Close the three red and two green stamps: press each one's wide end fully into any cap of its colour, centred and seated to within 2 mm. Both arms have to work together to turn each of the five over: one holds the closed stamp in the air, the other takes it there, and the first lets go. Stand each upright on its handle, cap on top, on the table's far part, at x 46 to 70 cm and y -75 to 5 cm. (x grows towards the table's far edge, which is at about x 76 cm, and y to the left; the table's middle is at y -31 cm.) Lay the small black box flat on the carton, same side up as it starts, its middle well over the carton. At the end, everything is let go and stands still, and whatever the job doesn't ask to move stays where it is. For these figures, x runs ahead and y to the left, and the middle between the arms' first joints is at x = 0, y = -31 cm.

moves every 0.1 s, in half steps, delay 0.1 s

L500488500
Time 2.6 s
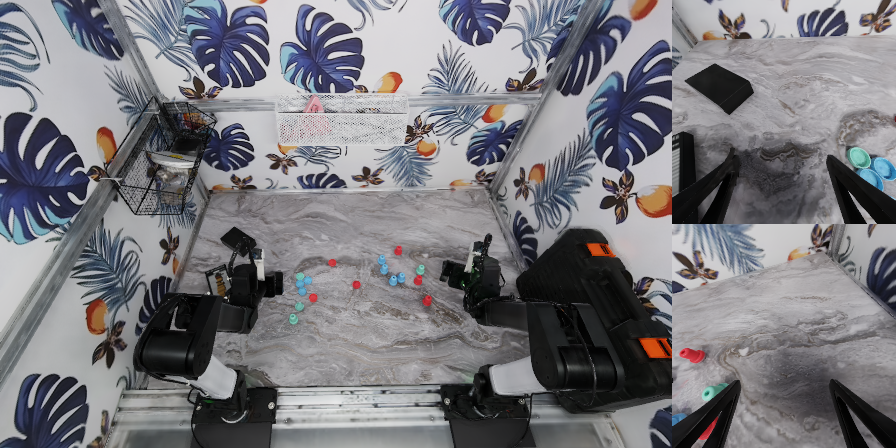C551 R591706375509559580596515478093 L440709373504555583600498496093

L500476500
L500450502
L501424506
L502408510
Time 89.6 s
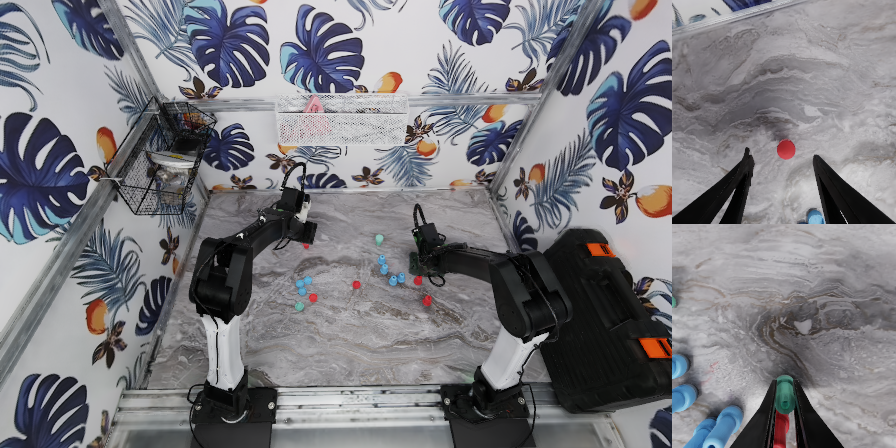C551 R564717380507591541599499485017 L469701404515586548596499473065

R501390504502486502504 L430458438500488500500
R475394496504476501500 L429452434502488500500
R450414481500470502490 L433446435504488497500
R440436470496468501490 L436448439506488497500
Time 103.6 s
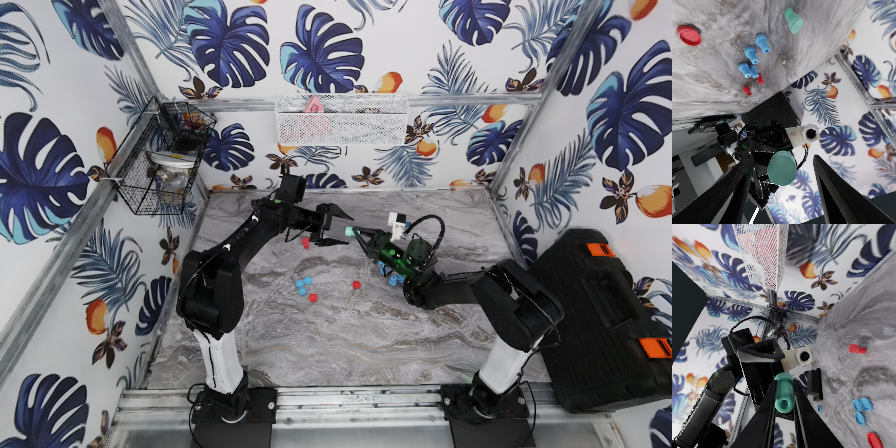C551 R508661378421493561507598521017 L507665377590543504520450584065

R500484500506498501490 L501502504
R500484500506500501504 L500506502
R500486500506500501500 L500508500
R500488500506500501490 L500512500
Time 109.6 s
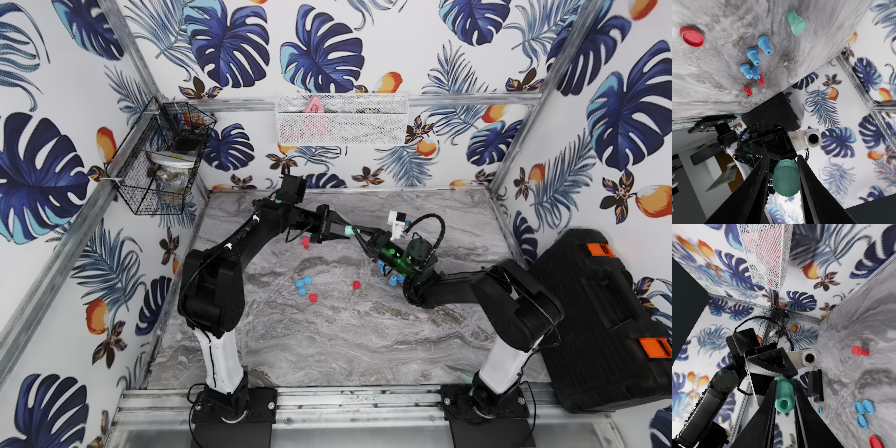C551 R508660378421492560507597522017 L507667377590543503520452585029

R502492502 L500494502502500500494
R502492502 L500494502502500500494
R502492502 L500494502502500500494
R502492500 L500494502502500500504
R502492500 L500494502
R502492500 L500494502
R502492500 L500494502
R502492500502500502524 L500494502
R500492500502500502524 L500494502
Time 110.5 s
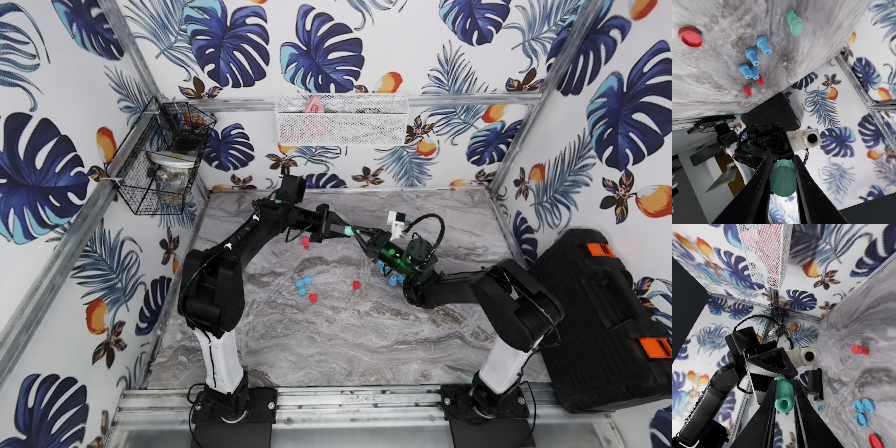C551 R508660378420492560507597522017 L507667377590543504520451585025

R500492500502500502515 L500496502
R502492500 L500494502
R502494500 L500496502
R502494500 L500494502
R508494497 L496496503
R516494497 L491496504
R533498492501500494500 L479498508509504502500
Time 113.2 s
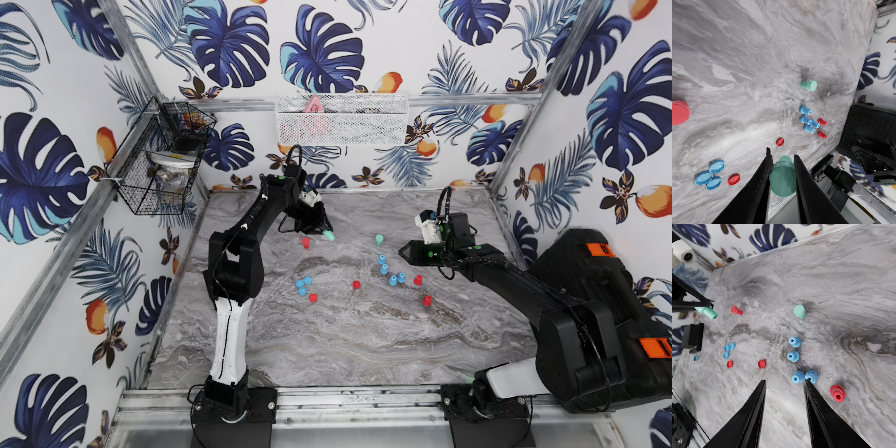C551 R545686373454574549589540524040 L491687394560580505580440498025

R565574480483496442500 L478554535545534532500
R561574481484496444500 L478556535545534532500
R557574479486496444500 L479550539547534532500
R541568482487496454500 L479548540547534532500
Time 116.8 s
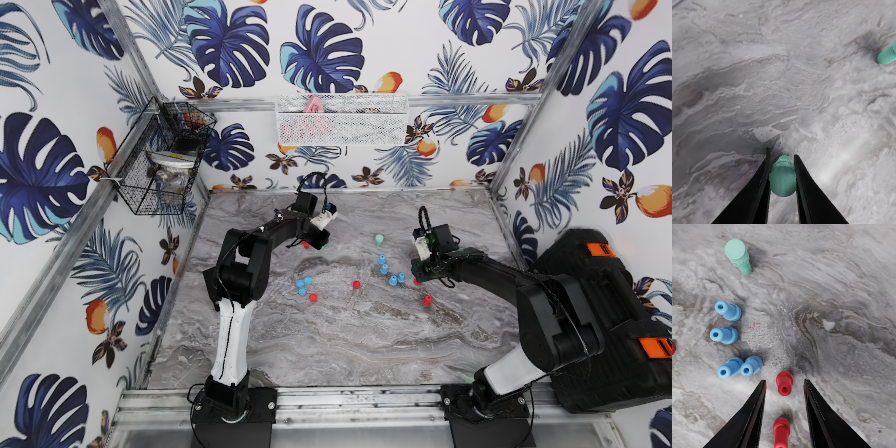C551 R558707372489590543597499526040 L487714406536587535575495434025

R503518485491500498500 L492500501505500505500
R503516485491500498500 L492500501505500505500
R503516485491502498500 L492500501505500505500
R503516485491502498500 L492502501505500505500
R503516485491502498500 L490502502505498505500
R503516485491502498500 L492500499505498505500
R503516485491502498500 L492502499503498506500
R503516485491500498500 L491502498
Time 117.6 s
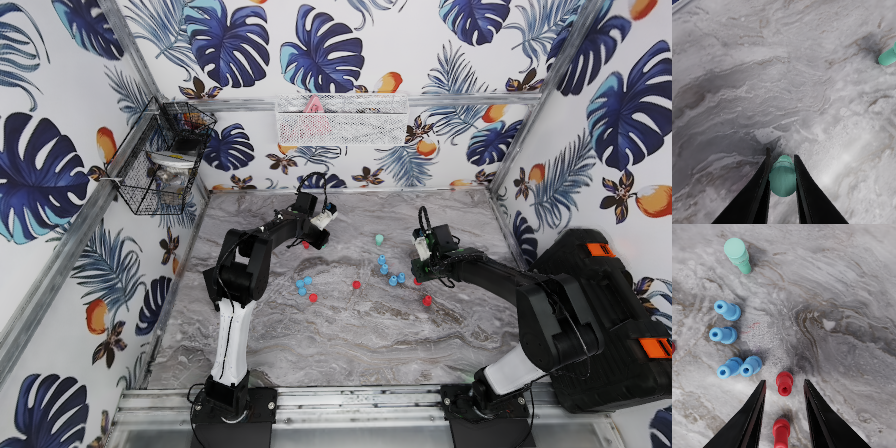C551 R558708372489590543597499526040 L487714406536586536575496434025

R503516485491500498500 L491502498
R503524485491502498500 L491502498
R503534485491502498500 L491500498
R504542487491502498500 L491502498
R501544486494500499500 L493502497
R502540487494502499500 L493502497
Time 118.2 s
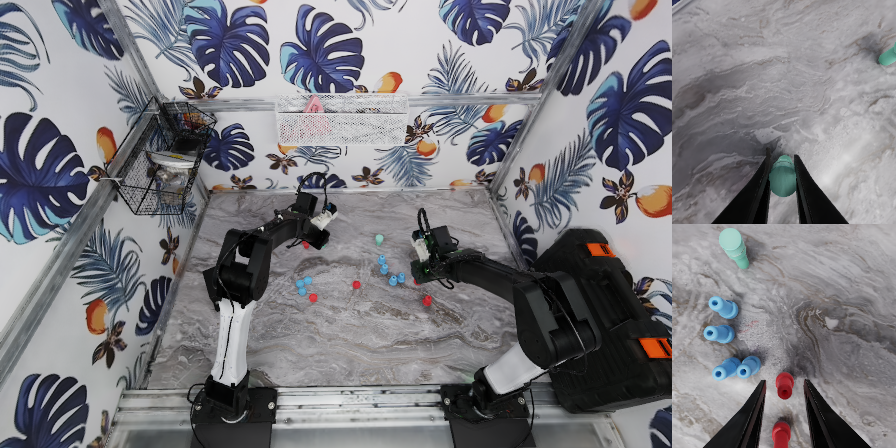C551 R558710371490590542597499526040 L487714406536586536575496434025

R502528489 L493500495
R501526492 L493502495
R502528489 L493500497
R502532487494500499500 L493500497
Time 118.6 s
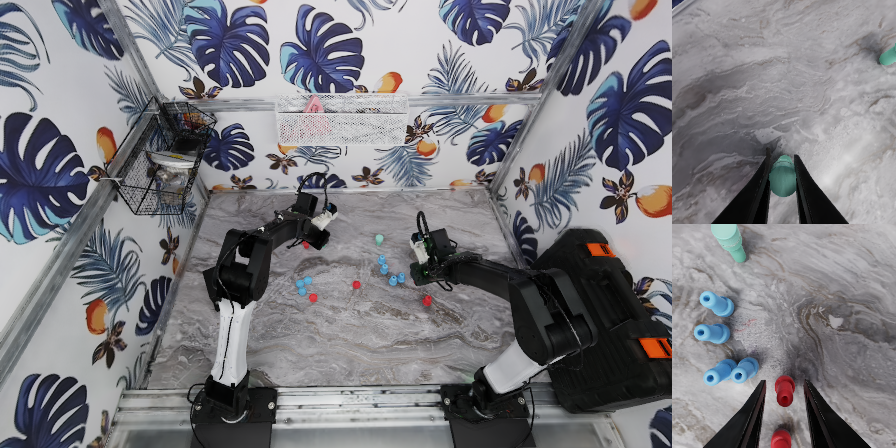C551 R558713372490590542597499526040 L487714406536586537575497434025

R504532487494500499500 L493502497
R502526487494502499500 L493500497
R502522487494502499500 L493500497
R502520487494502499500 L491502498
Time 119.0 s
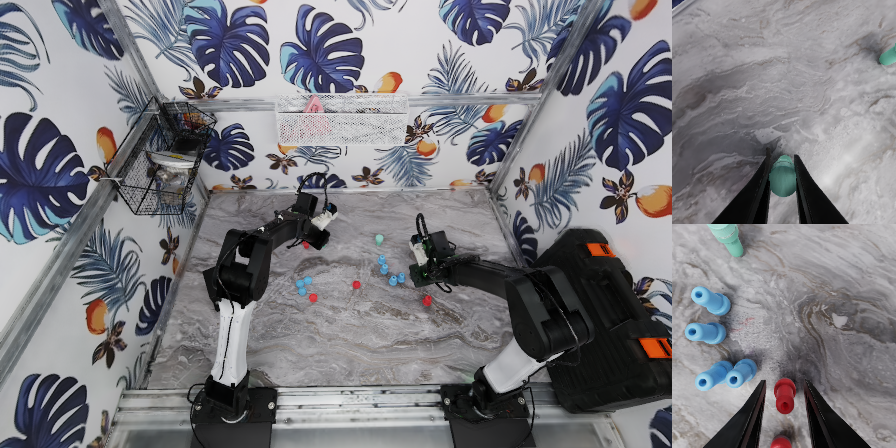C551 R558715372490590542596499526040 L487714406536586537575497434025

R503518485494502499500 L493502497
R503518485494500499500 L493500497
R503518485494500499500 L491500498
R503518485494502499500 L493502497
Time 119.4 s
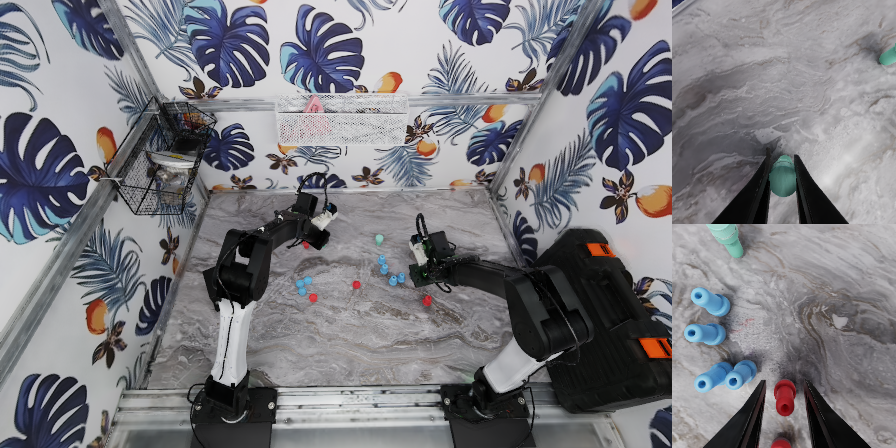C551 R558715372489590543596499526040 L487714406536586537575497434025

R503518485494502499500 L493500497
R503518483492502499500 L491500498
R503518483491502498500 L491500498
R503518483491502498500 L493502497
R503518485491500498500 L493500497
R503518485491500498500 L493502497
R503518483492502499500 L493500497
R503516485494502499500 L493500497
R503516485494502499500 L491502498
R503516485494502499500 L493502497
R503516485492502499500 L493500497
R503516483492502499500 L491500498
R503516483492500499500 L491500498
R503516483491500498500 L493502497
R503516483491502498500 L493500497
R503516485492502499500 L491500498
R503516483492502499500 L491500498
R503516483492502499500 L493502497
R503516483492502499500 L493502497
R503516483491500498500 L491500498
R503516483491500498500 L493500497
R503516483492502499500 L491500498
R503516483492502499500 L491500498
R503516483492502499500 L493502497
R503516483492502499500 L493502497
R503516483491500498500 L493500497
R503516483491500498500 L491500498
R503516485492502499500 L491500498
R503516483492502499500 L493500497
R503516483492502499500 L491500498
R503516483492502499500 L491502498
R503516483491500498500 L493500497
R503516483491500498500 L493502497
R503516485492502499500 L493502497
R503516485492502499500 L491500498
R503516483492502499500 L491502498
R503516483492502499500 L493500497
R503516483492502499500 L493502497
R503516483491500498500 L491500498
R503516483491500498500 L493500497
R503516485492502499500 L493500497
R503516485492502499500 L493500497
R503516483492502499500 L491500498
R503516483492502499500 L491502498
R503516483491502498500 L493502497
R503516485492500499500 L493500497
R503516485492502499500 L491500498
R503516483492502499500 L493500497
R503516483491502498500 L493500497498500502521
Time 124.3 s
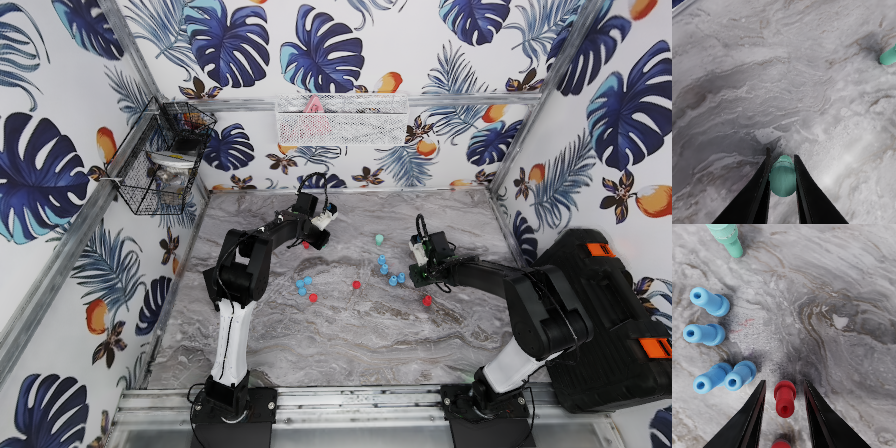C551 R558715372489590543597499526040 L487714406536586537575497434025

R503516483491502498500 L493500497498500502521
R503516483492500499500 L493500497500500502514
R503516483492502499500 L496498499
R503516483492502499500 L498482500
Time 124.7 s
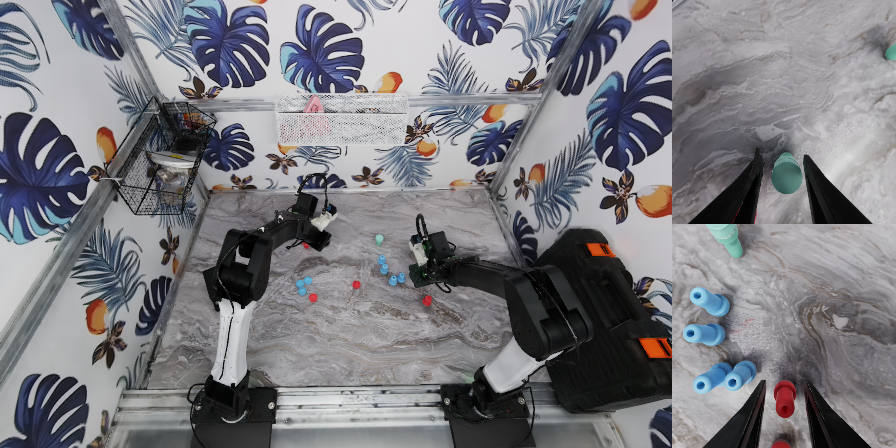C551 R558715372489590543597499526040 L486715406534587536575498434045

R503516483491502498500 L499462506
R503516483491500498500 L499430506
R503516483492500499500 L501398508
R503516483492502499500 L503398514508500497500
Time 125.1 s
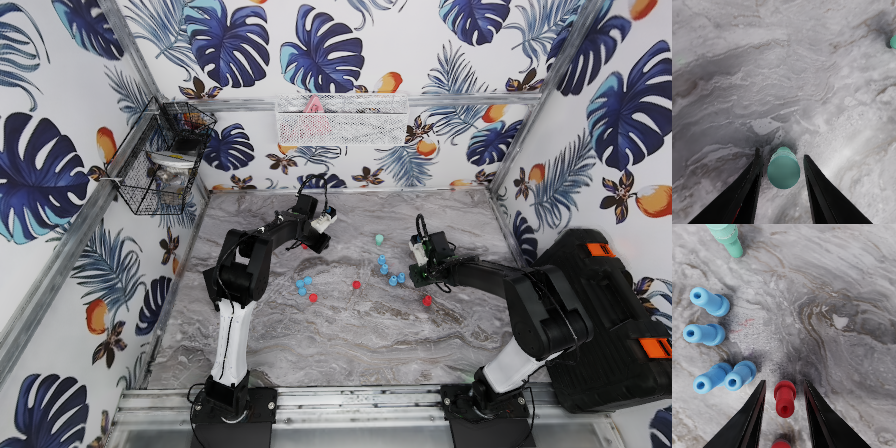C551 R558715372489590543596499526040 L485715404533589533575497434045

R503516483492502499500 L504404511505496493520
R505516483492502499500 L503426504496492489520
R503516483492502499500 L502442491481482483511
R503516483492502499500 L507442484471476477500
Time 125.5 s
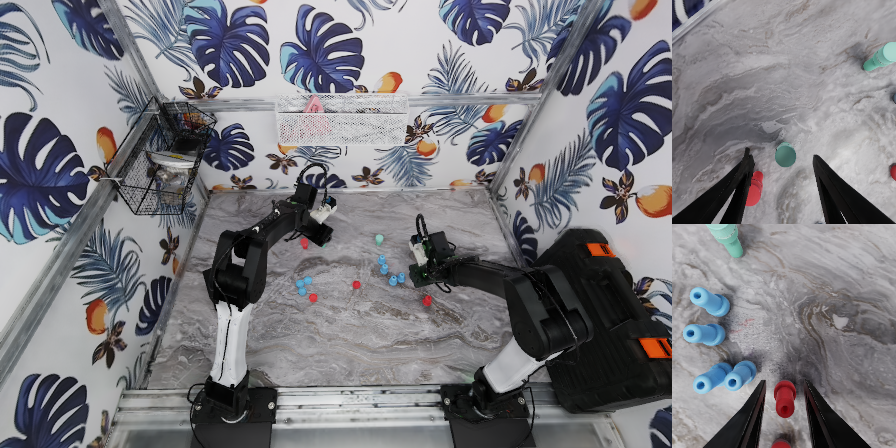C551 R558715372489590543596499526040 L485705405533588535576497435065

R503516483491500498500 L511442480466470472500
R503516483491500498500 L507452474460468469500
R503516483492502499500 L504464469456466470500
R503516483492502499500 L502468469453464468500
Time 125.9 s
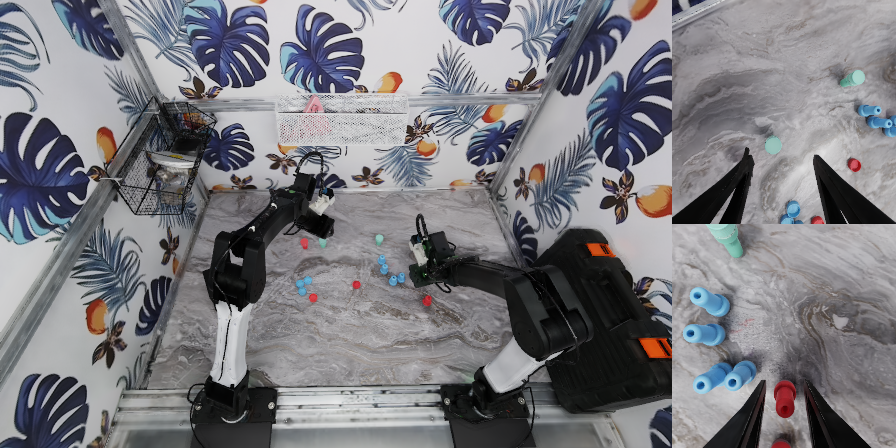C551 R558715372489590543596499526040 L487696403538588527582481446065

R503516483492502499500 L504474469451464468500
R503516483492502499500 L506478468449464469500
R503516483491500498500 L508478468449464469500
R503516483491500498500 L508476468451464468500
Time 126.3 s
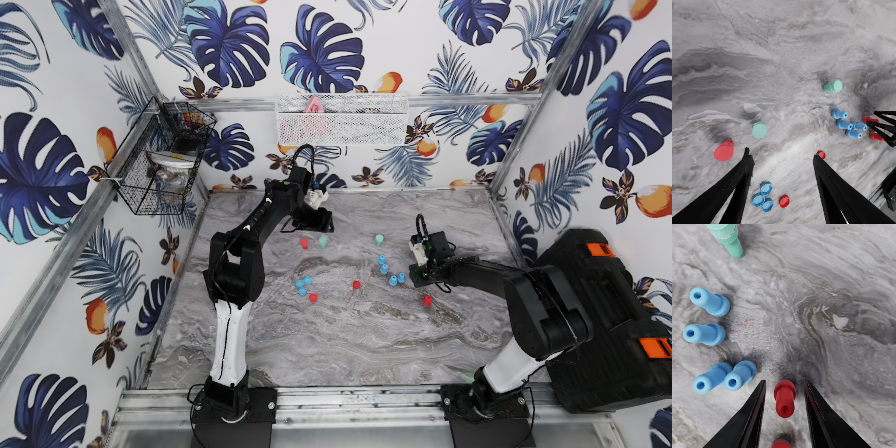C551 R558715372489590543596499526040 L488691399545587518586462465065

R503516483492502499500 L508472468451464468500
R505516483492502499500 L509470472451464468500
R503516483492502499500 L509464474453464468500
R503516483492502499500 L509466474453466466500
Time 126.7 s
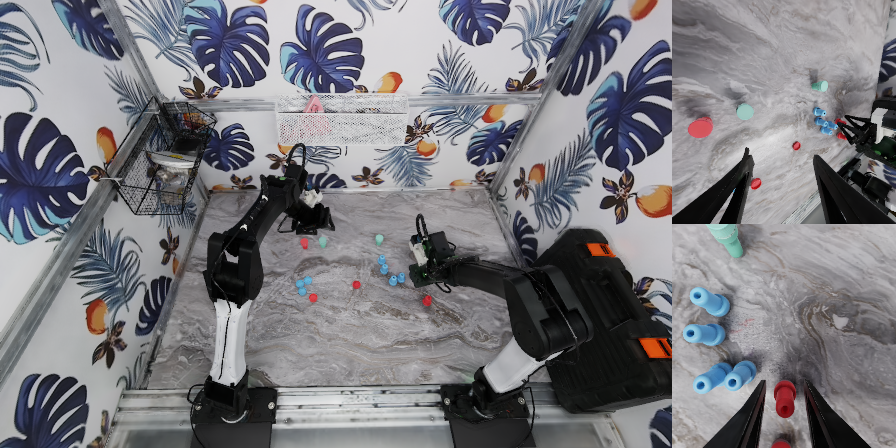C551 R558715372489590543596499526040 L489687395553584509584448489065

R503516483492502499500 L509468472451466466500
R503516483491500498500 L511462473451466466500
R503516483491500498500 L511456473453464468500
R503516483492502499500 L512452475455464468500
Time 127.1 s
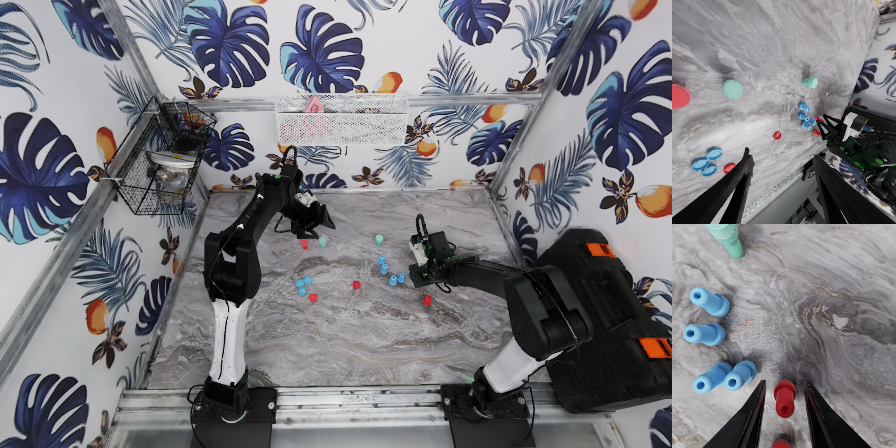C551 R558715372489590543596499526040 L489684391562578501577438514065

R503516483492502499500 L511448473455464466500
R503516483492500499500 L509442470455464466500
R503516483491500498500 L507430472459464465500
R503516483491502498500 L510424476463464464500
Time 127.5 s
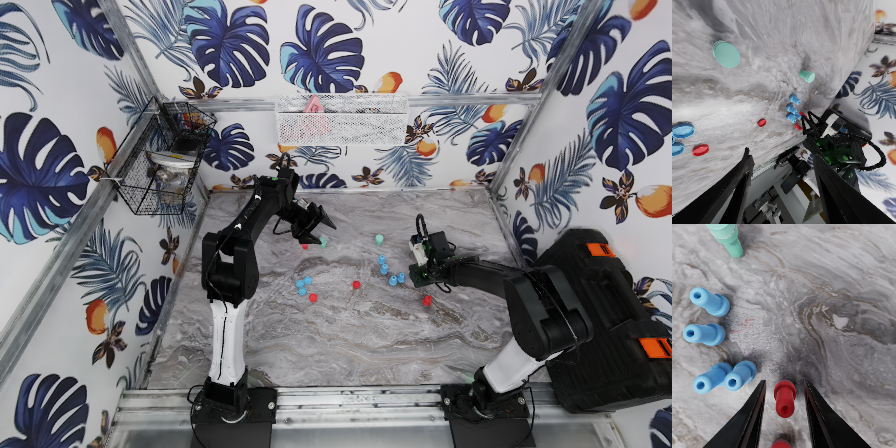C551 R558715372489590543596499526040 L491683387570572496568436537065

R505516483491502498500 L511424480463464464500
R503516483492500499500 L511428482463466464500
R503516483492500499500 L508440490473474473500
R503516483492500499500 L506444491475476474500
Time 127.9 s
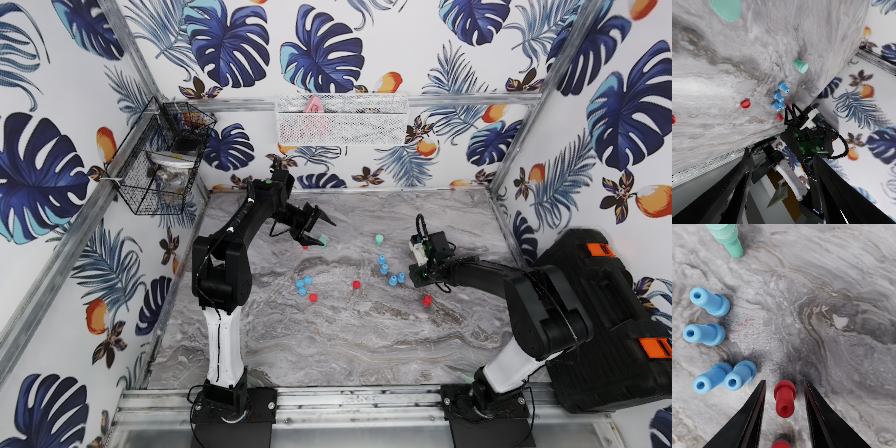C551 R558715372489590543596499526040 L492677383578562497552438559065

R505516483493502497500 L505446493477478476500
R505516483493502497500 L504448489477478474500
R503514485493502497500 L501448494483482477500
R502510489 L501450496483482477500
